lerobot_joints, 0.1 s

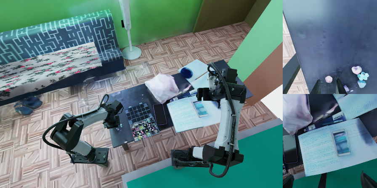R joints -12 78 99 -84 -6 -11, 277 -349 310, 47 1 -88, 2 -100 0, 92. L joints -32 88 45 -47 1 -47, 193 187 19, -1 -1 -100, 26 -97 0, 19. Camera -142 -20 993, 52 2 -85, 3 -100 -1
{"right_j1.pos": -12.1, "right_j2.pos": 77.8, "right_j3.pos": 99.2, "right_j4.pos": -84.5, "right_j5.pos": -6.0, "right_j6.pos": -11.4, "right_grip.pos": 100, "left_j1.pos": -31.9, "left_j2.pos": 88.3, "left_j3.pos": 44.8, "left_j4.pos": -47.0, "left_j5.pos": 0.7, "left_j6.pos": -46.8, "left_grip.pos": 21}

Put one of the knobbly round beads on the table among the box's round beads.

{"right_j1.pos": -12.1, "right_j2.pos": 77.8, "right_j3.pos": 99.2, "right_j4.pos": -84.5, "right_j5.pos": -6.0, "right_j6.pos": -11.4, "right_grip.pos": 100, "left_j1.pos": -31.9, "left_j2.pos": 90.2, "left_j3.pos": 45.0, "left_j4.pos": -46.3, "left_j5.pos": 0.6, "left_j6.pos": -46.3, "left_grip.pos": 22}
